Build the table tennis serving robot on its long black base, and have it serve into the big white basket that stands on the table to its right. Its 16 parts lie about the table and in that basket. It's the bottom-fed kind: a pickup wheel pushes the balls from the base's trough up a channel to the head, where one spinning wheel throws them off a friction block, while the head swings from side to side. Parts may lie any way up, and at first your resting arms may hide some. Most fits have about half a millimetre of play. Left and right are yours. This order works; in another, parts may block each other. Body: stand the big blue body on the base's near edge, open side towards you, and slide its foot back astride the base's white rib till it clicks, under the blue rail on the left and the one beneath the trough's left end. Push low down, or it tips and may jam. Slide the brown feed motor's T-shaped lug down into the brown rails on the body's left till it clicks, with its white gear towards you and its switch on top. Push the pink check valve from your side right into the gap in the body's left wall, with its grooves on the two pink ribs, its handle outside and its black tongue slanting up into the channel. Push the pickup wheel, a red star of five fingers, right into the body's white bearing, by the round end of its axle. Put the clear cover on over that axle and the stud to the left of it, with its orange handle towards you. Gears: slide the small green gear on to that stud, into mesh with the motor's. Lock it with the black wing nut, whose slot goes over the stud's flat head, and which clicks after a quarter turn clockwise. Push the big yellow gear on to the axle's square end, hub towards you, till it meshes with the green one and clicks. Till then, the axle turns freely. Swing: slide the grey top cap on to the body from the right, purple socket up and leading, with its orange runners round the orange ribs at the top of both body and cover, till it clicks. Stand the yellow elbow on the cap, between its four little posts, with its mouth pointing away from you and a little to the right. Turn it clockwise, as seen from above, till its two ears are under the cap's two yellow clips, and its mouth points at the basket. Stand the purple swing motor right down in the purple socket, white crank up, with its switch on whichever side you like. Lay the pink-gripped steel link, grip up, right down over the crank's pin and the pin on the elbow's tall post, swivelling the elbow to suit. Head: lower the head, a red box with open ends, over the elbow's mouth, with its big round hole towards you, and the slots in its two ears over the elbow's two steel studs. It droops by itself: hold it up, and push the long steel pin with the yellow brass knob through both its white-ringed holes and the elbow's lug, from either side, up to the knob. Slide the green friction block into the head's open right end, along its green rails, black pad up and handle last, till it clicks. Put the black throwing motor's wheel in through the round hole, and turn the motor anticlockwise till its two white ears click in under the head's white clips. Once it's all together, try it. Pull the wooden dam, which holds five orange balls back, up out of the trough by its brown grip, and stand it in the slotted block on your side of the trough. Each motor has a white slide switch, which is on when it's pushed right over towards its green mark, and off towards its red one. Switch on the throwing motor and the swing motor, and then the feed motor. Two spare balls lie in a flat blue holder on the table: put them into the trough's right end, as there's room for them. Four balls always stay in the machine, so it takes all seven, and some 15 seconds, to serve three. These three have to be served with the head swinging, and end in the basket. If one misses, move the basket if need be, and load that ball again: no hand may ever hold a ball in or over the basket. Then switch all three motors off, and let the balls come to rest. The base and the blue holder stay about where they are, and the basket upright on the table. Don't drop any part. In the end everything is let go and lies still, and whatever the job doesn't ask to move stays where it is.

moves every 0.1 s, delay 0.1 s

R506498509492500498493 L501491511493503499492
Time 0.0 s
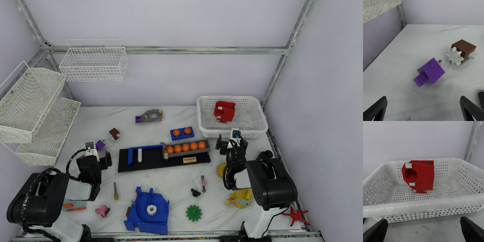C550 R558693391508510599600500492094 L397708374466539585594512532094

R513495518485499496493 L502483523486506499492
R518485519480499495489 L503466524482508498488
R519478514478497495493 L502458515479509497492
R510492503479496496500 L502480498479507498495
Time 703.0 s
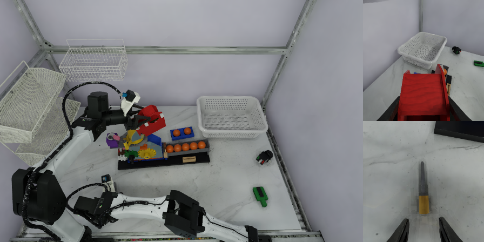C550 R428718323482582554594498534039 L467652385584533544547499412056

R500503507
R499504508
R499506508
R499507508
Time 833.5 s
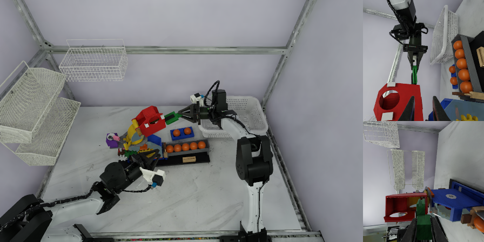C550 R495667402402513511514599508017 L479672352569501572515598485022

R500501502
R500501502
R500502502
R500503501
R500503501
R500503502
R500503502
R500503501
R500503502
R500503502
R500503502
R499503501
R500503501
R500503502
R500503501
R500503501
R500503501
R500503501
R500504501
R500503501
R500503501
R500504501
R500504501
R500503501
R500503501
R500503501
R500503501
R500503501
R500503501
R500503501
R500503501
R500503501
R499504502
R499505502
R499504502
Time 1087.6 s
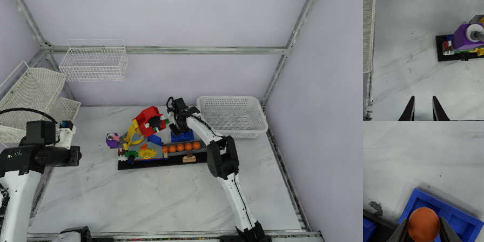C550 R491714411473590534582503558039 L406661341498587550600501502021

R499493504
R499493504
R499493504
R499493504
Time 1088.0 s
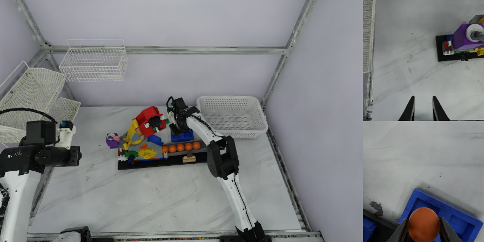C550 R491713411473590534582503558039 L406661341498587550600501502021

R498493504
R498493504
R499493504
R499493504
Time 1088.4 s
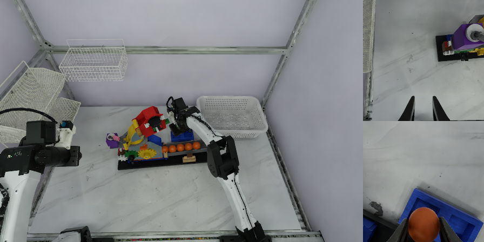C550 R491713411473590534582503558039 L406661341498587550600501502021

R499493504
R498493504
R498493504
R499493504
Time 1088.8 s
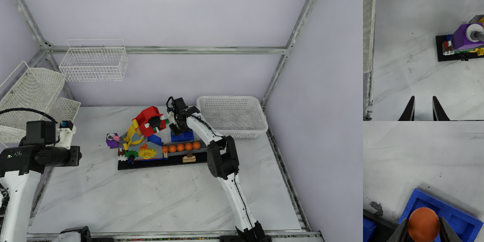C550 R491713411473590534582503558039 L406661341498587550600501502021

R499493504
R499493504
R499493504
R499493504
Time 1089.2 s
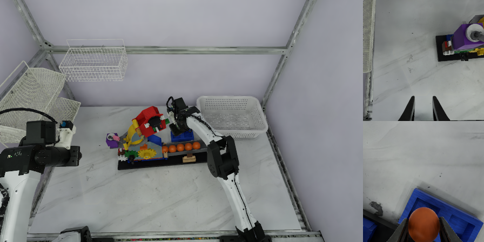C550 R491713411473590534582503558039 L406661341498587550600501502021

R499493504
R498493504
R498493504
R499493504
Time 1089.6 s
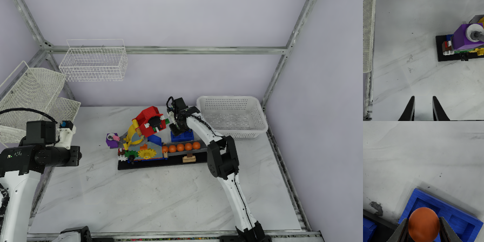C550 R491713411473590534582503558039 L406661341498587550600501502021

R499493504
R499493504
R498493504
R499493504
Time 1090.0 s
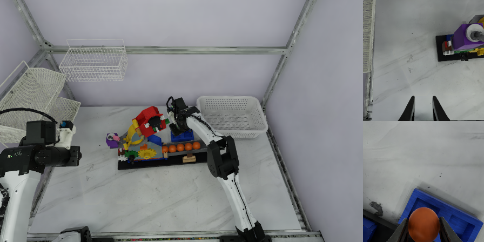C550 R491713411473590534582503558039 L406661341498587550600501502021

R499493504
R499493504
R498493503
R498493503
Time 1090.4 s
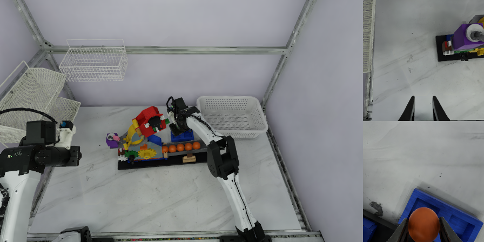C550 R491713411473590534582503558039 L406661341498587550600501502021

R499493503
R500494503
R500494503
R499494502
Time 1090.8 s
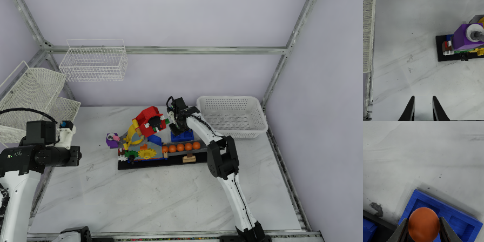C550 R491713412473590535582503558039 L406661341498587550600501502021

R499494502
R499494502
R500494502
R500494502
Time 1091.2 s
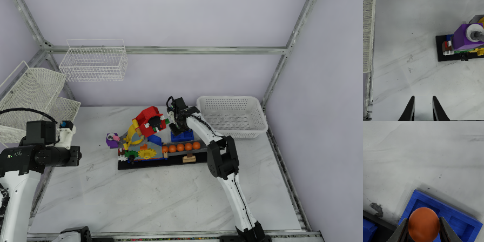C550 R491713412473590535582502558039 L406661341498587550600501502021

R500494502
R500494502
R499494502
R499494501
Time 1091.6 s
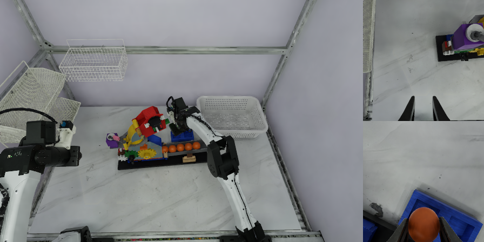C550 R491713412473590535582502558039 L406661341498587550600501502021

R499494501
R500494502
R500495502
R500494502
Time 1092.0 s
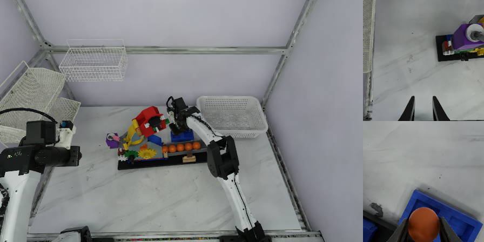C550 R491713412473590535582502558039 L406661341498587550600501502021

R500495501
R500495502
R500495502
R500495501
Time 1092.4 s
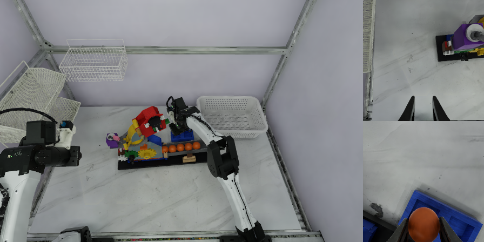C550 R491713412473590535582502558039 L406661341498587550600501502021

R500495501
R499495501
R500495501
R500495501
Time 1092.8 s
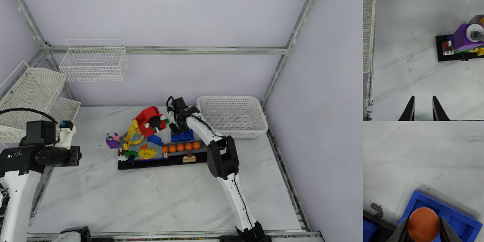C550 R490713412473590535582502558039 L406661341498587550600501502021

R500495501
R500495501
R500495501
R500495501
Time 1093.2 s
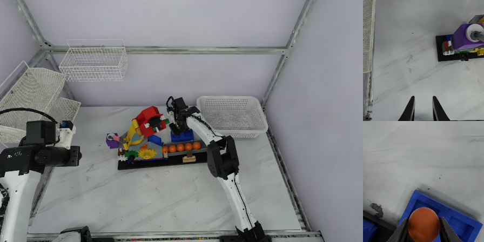C550 R490713412473590535582502558039 L406661341498587550600501502021

R500495501
R500495501
R500495501
R500495501
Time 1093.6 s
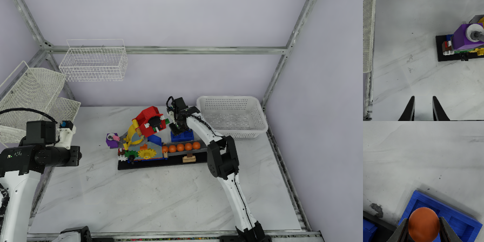C550 R490713412473589535582502558039 L406661341498587550600501502021

R500495501
R500495501
R500495501
R500495501
R500495501
R500495500
R500495501
R500496501
R500496501
